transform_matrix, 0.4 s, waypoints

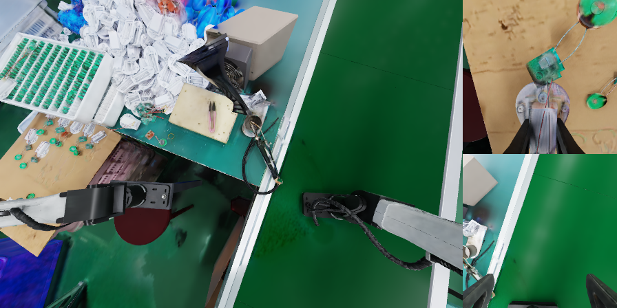R 276 -350 306, 44 3 -90, 0 -100 -3, 94. L -101 831 -69, -20 7 -98, 51 86 -4, 26. Camera 74 4 442, 17 3 -99, 5 -100 -2
right matrix: 0.897 -0.003 0.442 0.276 -0.016 -1.000 0.026 -0.350 0.442 -0.030 -0.897 0.306; gripper: 0.094
left matrix: -0.839 0.505 -0.202 -0.101 0.502 0.862 0.072 0.831 0.210 -0.041 -0.977 -0.069; gripper: 0.026

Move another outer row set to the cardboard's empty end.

left matrix: -0.806 0.569 -0.166 -0.115 0.560 0.823 0.101 0.845 0.194 -0.012 -0.981 -0.107; gripper: 0.000
